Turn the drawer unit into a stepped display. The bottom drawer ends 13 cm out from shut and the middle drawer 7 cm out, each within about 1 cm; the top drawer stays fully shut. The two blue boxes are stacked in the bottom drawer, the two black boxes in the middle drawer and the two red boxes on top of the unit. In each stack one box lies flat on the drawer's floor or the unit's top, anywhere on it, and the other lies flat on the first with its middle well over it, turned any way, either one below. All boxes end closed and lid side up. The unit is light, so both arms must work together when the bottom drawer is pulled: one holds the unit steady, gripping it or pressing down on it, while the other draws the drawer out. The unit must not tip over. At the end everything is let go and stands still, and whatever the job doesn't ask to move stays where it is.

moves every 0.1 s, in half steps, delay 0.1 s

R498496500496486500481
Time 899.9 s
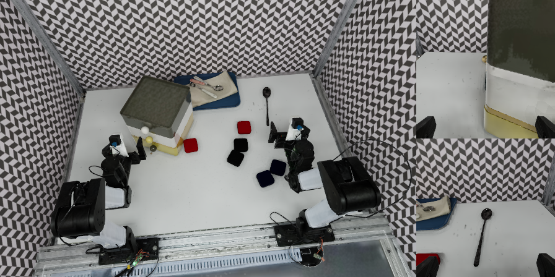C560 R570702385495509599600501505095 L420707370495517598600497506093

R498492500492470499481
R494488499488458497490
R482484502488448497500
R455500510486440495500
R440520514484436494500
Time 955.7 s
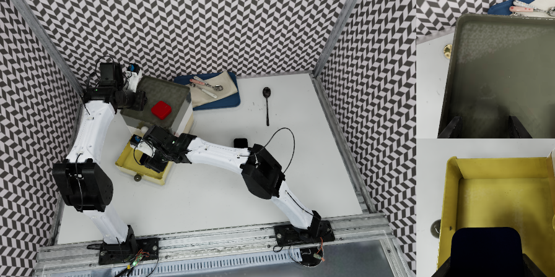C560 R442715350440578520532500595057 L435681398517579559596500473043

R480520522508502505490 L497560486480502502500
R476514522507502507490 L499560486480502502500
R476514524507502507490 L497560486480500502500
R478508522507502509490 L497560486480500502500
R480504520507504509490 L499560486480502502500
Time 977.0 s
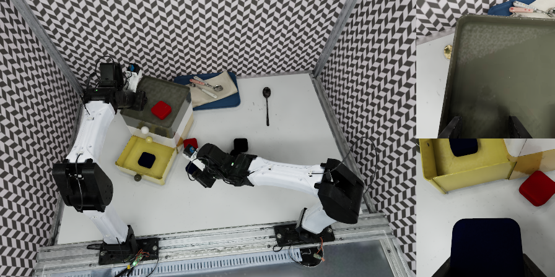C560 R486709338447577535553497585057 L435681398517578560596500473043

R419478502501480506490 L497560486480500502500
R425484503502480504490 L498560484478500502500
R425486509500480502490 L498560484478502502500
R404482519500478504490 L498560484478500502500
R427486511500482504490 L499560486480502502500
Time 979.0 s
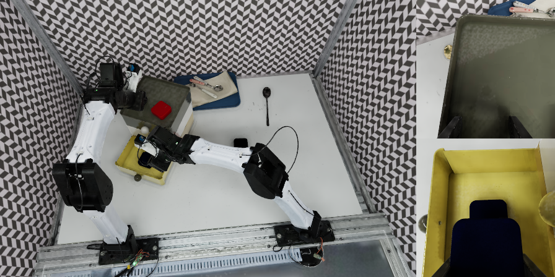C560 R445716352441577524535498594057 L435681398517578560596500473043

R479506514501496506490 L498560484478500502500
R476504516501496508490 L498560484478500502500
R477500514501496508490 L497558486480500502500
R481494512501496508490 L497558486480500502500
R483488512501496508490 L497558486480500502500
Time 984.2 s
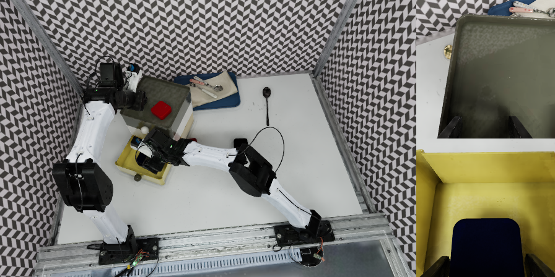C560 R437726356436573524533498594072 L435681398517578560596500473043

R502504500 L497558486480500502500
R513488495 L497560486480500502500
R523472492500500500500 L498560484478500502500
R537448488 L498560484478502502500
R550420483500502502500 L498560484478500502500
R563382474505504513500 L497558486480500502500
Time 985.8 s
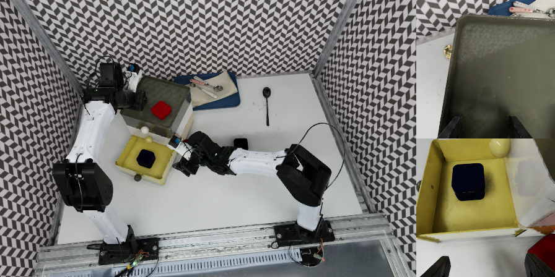C560 R470714353429562532541499591072 L435681398517578560596500473043

R538476546508498517500 L498560484478502502500
R547486553508496517500 L498560484478500502500
R542488542507498513500 L499558486480502502500
R536500540507496511500 L499558486480502502500
R527508537507494511500 L497558486480502502500
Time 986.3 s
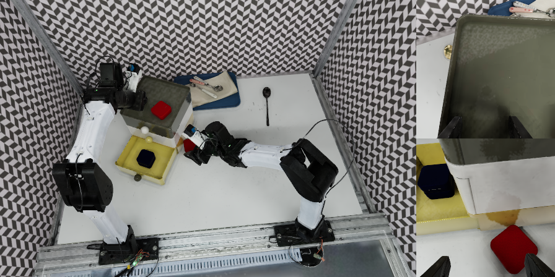C560 R479714364426556536544500590072 L435681398517578560596500473043

R525520537505494509500 L497560486478500502500
R527532535502496504500 L498560484478500502500
R519524516 L498560484480502502500
R504522502 L497558486480502502500
R496522498 L499558486480500502500
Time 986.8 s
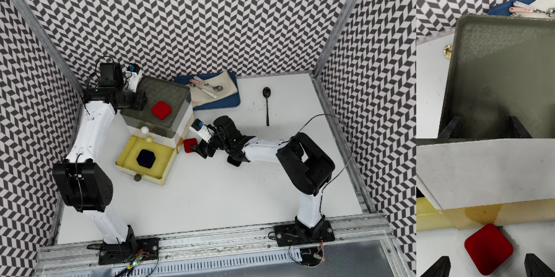C560 R483717372423553537543499590072 L435681398517578560596500473043

R494528497 L500560484478502502500
R494528497 L498560484478502502500
R494518497 L498560484478500502500
R494514499 L497558486480500502500
R494512499 L499558486480502502500
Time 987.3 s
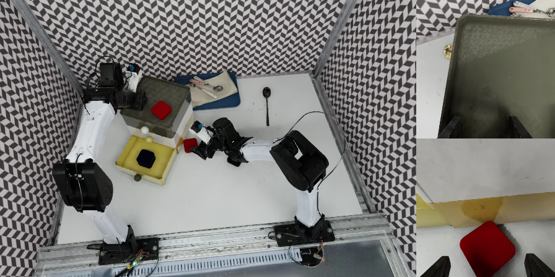C560 R482722373423553536542499591072 L435681398517578560596500473043

R492514501 L499558486480502502500
R494508499 L498560484478500502500
R494500499 L498560484478500502500
R494492497 L498560484478502502500
R494490499 L497560486480500502500
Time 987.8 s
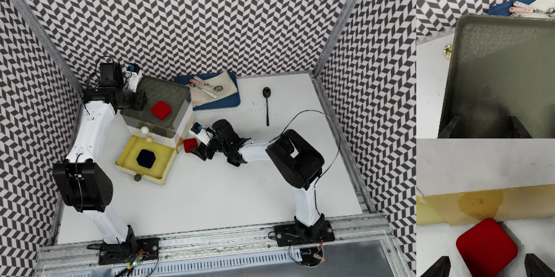C560 R482726373424554536542500591072 L435681398517578560596500473043

R496492498 L499558486480500502500
R496492498 L497558486480502502500
R496492498 L498560484478502502500
R496492498 L498560484478502502500
R496494498 L500560484478502502500
R496494498 L499558486480502502500
R496494498 L499558486480502502500
R496494498 L499558486480502502500
R496494498 L497560486480500502500
R496494498 L498560484478502502500
R498496498 L498560484478502502500
R498496498 L498560484478500502500
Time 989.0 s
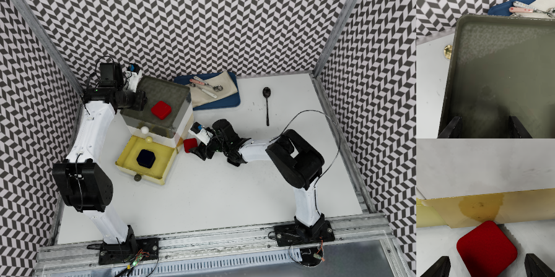C560 R481725373423552536542499591072 L435681398517578560596500473043

R498496498 L499558486480502502500
L497558486480502502500
L497558486480502502500
L497560486480500502500
L500560484478502502500
L498560484478500502500
L498560484478500502500
L497558486480502502500
L497558486480500502500
L497558486480500502500
R496502500500500502522 L498560484478502502500
R492506501500500502522 L498560484478502502500
R488512503500500502512 L498560484478500502500
R486518503 L499558486480502502500
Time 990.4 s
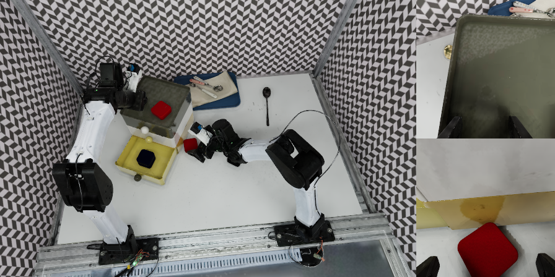C560 R481724373422552536541499591093 L435681398517578560596500473043

R490520503 L497558486480502502500
R494522503 L497558486480500502500
R493522505 L497560486480500502500
R491524507 L498560484478502502500
R491526507 L498560484478502502500
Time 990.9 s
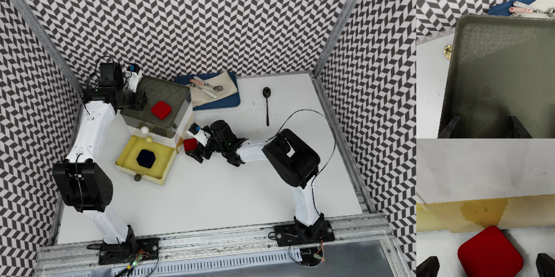C560 R479726374422551535540499591093 L435681398517578560596500473043

R493522505 L498560484478502502500
R495522506 L499558486480502502500
R493522507 L499558486480502502500
R493526507 L499558486480502502500
R493530505 L497560486480500502500
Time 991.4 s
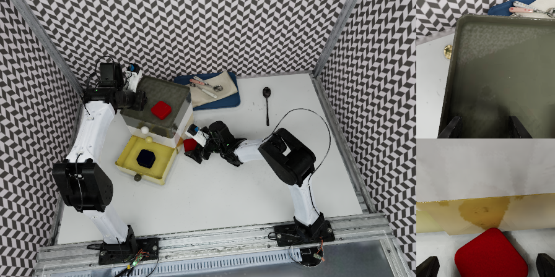C560 R477729374421551535540499592093 L435681398517578560596500473043

R495524506 L498560484478500502500
R500524504 L498560484478500502500
R502524502 L498560484478500502500
R506526501 L497558486480502502500
R508532499498506498500 L499558486480502502500
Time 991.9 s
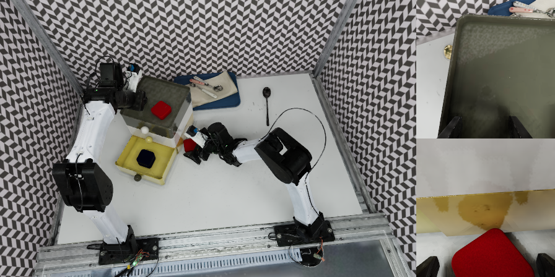C560 R476731374421550535540498592093 L435681398517578560596500473043

R510532497496506498500 L499558486480502502500
R513538495496506496500 L498560484478500502500
R517542492494506495500 L498560484478500502500
R519546492494506495500 L498560484478502502500
R519548490494504495500 L497558486480502502500
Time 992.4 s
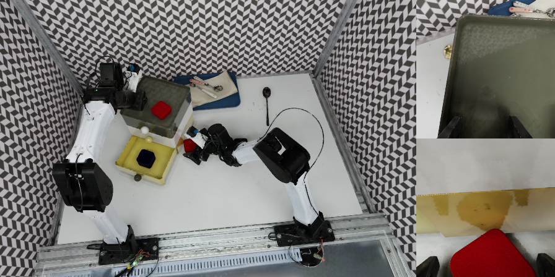C560 R476732374421549536540498592093 L435681398517578560596500473043

R517542492494504495500 L499558486480500502500
R515534493494504495500 L499558486480502502500
R515532493494504495500 L498560484478502502500
R515532493495504493500 L498560484478500502500
R515532495495504493500 L498560484478500502500
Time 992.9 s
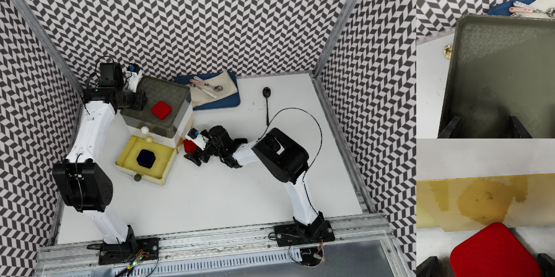C560 R477734374420549536540498592093 L435681398517578560596500473043

R515532495493504493500 L499558486480502502500
R515532495493504493500 L499558486480502502500
R515532495493504493500 L497558486480502502500
R515532495495504493500 L498560484478500502500
R515532495495504493500 L498560484478500502500
R515532495495504493500 L498560484478502502500
R515532495493504493500 L497558486480502502500
R515532495493504493500 L499558486480500502500
R515530495493504493500 L499558486480502502500
R515530495495504493500 L498560484480502502500
R515532493495504493500 L498560484478500502500
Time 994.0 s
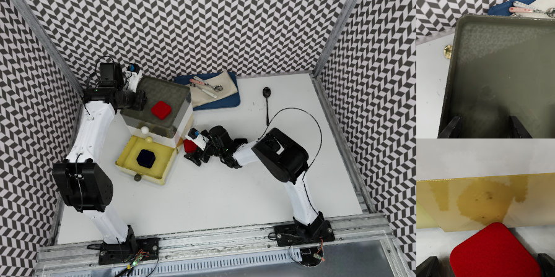C560 R477734374420548536540498592093 L435681398517578560596500473043

R515530493495504493500 L498560484478502502500
R515530493493504493500 L498560484478502502500
R513532493493504491500 L499558486480502502500
R513532493493502491500 L499558486480502502500
R513530493493502491500 L497558486480500502500
R513530493493502491500 L498560484478500502500
R513530493493502491500 L498560484478502502500
R513532495493504491500 L500560484478502502500
R513532495493504491500 L499558486480502502500
R513530495493502491500 L497558486480500502500
R513530493493502491460 L497558486480500502500
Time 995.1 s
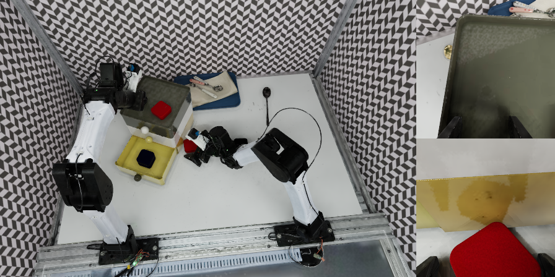C560 R477734374420548536540498591093 L435681398517578560596500473043

R513530493493502491460 L497560486478502502500
R513530495493504491460 L498560484478502502500
R513530495493502491460 L498560484478502502500
R513530495493502491460 L499558486480502502500
R513530493493502491460 L499558486480502502500
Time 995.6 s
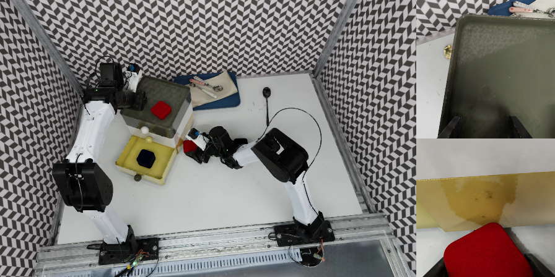C560 R477734374420548536541498591068 L435681398517578560596500473043

R523514492495504493490 L499540486480500502500
R531496489495504493490 L499524486480500502500
R546472484494504495490 L497496488482500500500
R554446483494504495490 L497472486484500500500
R552408483498504500490 L499436486488500501500
R546372486504504504490 L499400490
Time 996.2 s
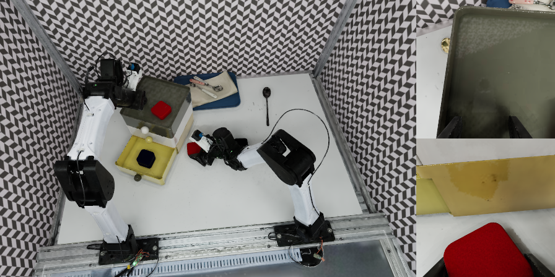C560 R482731370422551536542500591068 L435680397516583553596498473043

R528348481505504507490 L496392461508502497500
R515346471503506506490 L493408427515502495500
R509372473500506502490 L494452401515502493500
R502392478496508500490 L493454405525504492500
R498402482496508500490 L494454421535504491500
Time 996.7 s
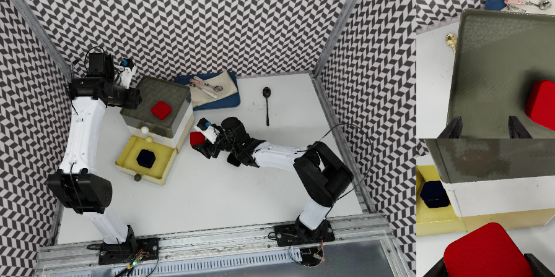C560 R486704367420545540544498590068 L434669385517583553596498473043

R501426488496508500490 L496452459537504494500
R501420492498508502490 L499462470539506492500
R496410496500508502490 L499472470541506492500
R490392495502508504490 L499484452541508492500
R494400495504508504490 L501466466541508494500
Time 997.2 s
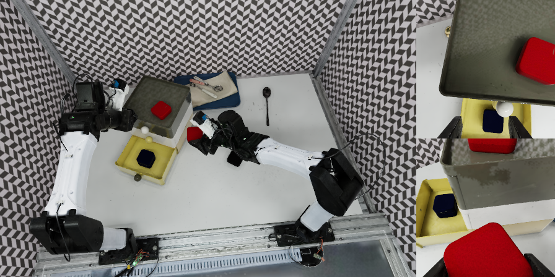C560 R484692365422547541546499589068 L433671369519576562596497474043

R492400497503508506490 L504468476545508492500
R490404501502510504490 L506482478547508493500
R483396504502510504490 L505508466545510490500
R487410505502508504490 L506490480541508494500
R481426514500508502490 L507484495545510494500
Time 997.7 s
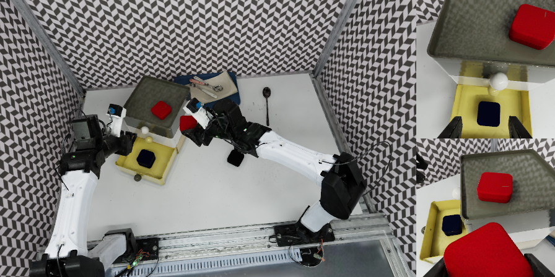C560 R479674365421543544548498588068 L432679357523566571596496473043

R472442521496508500490 L510492501547510495500
R459438528496508500490 L509518491545510494500
R470450521496508500490 L510500497539510496500
R467456527498506498490 L511492511541510496500
R460462534496506498490 L512494523543508496500
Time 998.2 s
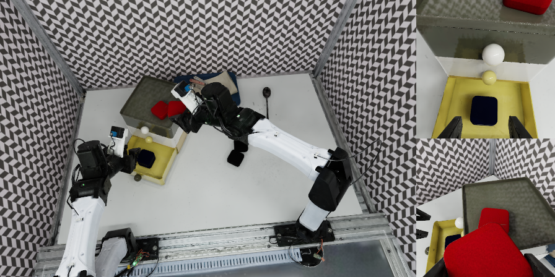C560 R472661369421541546550499587068 L433690352527556578595495470043

R447460545498506498490 L514520519541508496500
R461472532498506498490 L510504519537506496500
R461494532496506496490 L513492535536506498500
R461504532495504493490 L513484548536506498500
R456506538494504495490 L515494550532504499500
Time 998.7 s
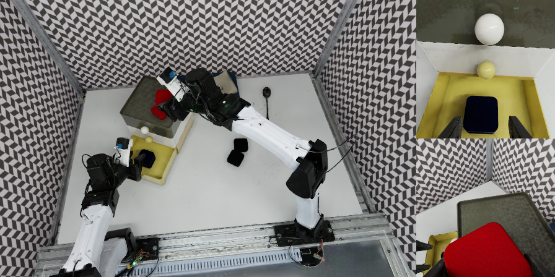C560 R462656377423542547551498586068 L435702352530547583595496468043

R465512533495504493490 L514496542528504499500
R482522518495504493490 L510480541528502501500
R493520507495504493490 L504462545530500501500
R500518502496504496490 L502464540528500501500
R498514504 L501468534524498500500
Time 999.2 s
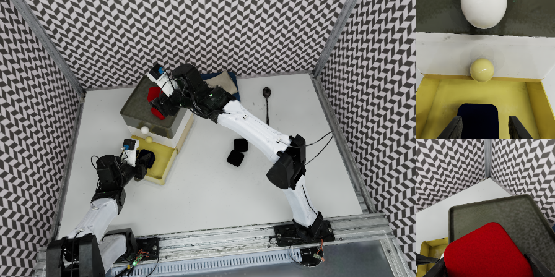C560 R455661383425546547552499585068 L438710357532544584594496466043

R496512504498502498490 L501472528520498502500
R495518506 L503470528520500502500
R493522505 L501474528518500502500
R493518505498502498490 L501478526516500500500
R495512506 L502474522516500500500
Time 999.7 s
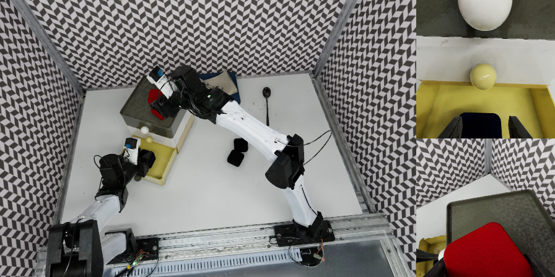C560 R455664383426549546552499585068 L438712360532542585594497466043

R495506506 L502470518516500500500
R498500504 L500466516516500500500
R498494502 L501468514514500501500
R498492502 L501472514514500501500
R500492502 L501472512512500501500
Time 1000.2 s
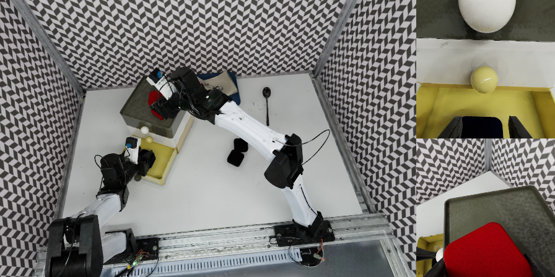C560 R455666383426550546552499585068 L438711361532541586594497467043

R498492502 L501472512512500501500
R498492502 L501472512512500499500
R498492502 L501472512512502499500
R498492502 L501472512512502499500
R498492502 L501472512512500501500
R498492502 L501472512512500501500
R500492502 L499472512512500501500
R500492502 L499472512512500501500
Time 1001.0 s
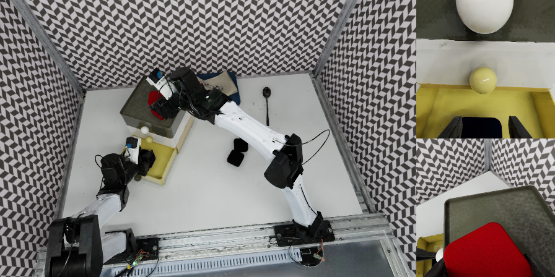C560 R454666383426550546552499585068 L438711361532541586594497467043

R500492504 L499472512512500499500
R500492502 L499472512512502499500
R500492502 L501472512512502501500
R500492502 L501472512512500501500
R500492502 L501472512512500501500
R500492502 L499472512512500501500
R500492502 L499472512512502501500
R498492502 L501472512512502501500
R498494502 L501472512512500499500
R498492502 L501472512512500501500
R498494502 L499472512512500501500
R498494502 L499472512512500501500
R498500502 L499472512512502501500
R498506502 L499472512512502501500
R498514500 L499472512512500499500
R500522500 L501472512512500501500
R502522498 L501472512512500501500
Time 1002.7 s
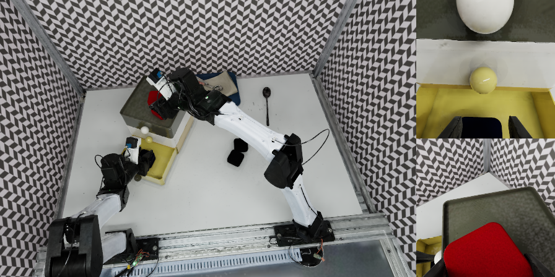C560 R454668384426549546553499585068 L438711361532541586594497467043

R502504498 L499472512512500501500
R502496498 L499472512512502501500
R504494496 L501472512512502501500
R504500496 L501472512512500501500
R507502495 L501472512512500501500
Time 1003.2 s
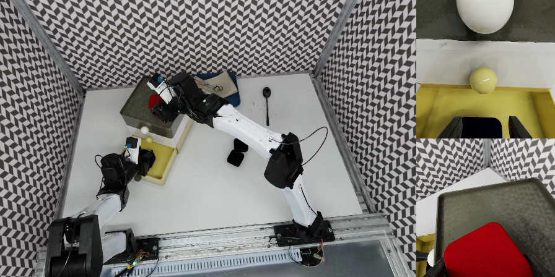C560 R454673384427551546553499585068 L438711361531541586594497467043

R507490495 L499472512512500501500
R507482495505500507490 L499472512512502499500
R509486493 L499472512512502499500
R511492493 L501472512512500501500
R511498491 L501472512512502501500
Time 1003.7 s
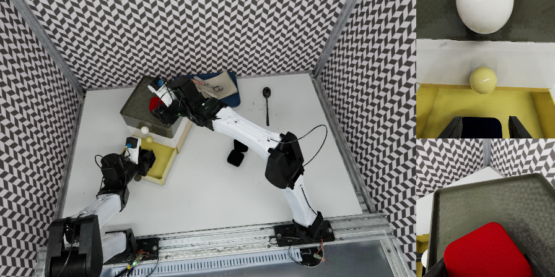C560 R453676384426549547553499585068 L438711361532541586594497467043

R511504491 L501472512512500501500
R511508491 L499472512512500501500
R511510491 L499472512512500501500
R500500500500500500490 L499472512512500501500
L499472512512500499500
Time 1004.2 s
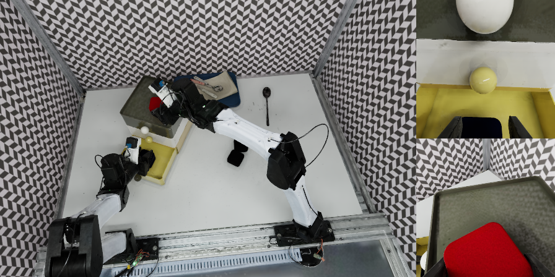C560 R453676385425546548553499585068 L438711361532541586594497467043

L499472512512502499500
L499472512512502501500
R500500500500500500517 L501472512512500501500
R500500500500500500517 L501472512512500501500
R500500500500500500516 L499472512512500501500
L499472512512500501500
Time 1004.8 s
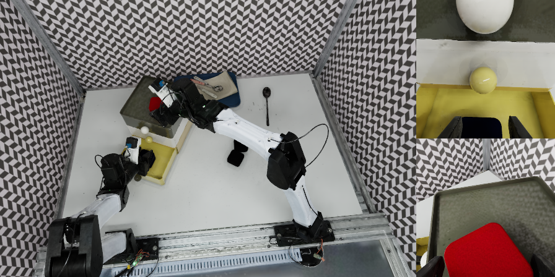C560 R453676385425546548553499585084 L438711361532541586594497467043

L499472512512502501500
L499472512512502499500
R502508498495500491500 L502470518512502499500
R504514496489500485500 L505468527512502501500
R507524495486500479500 L507466533512500501500
R513540491481500472500 L506458541516500502500
R515560487481500470500 L506452545518500500500
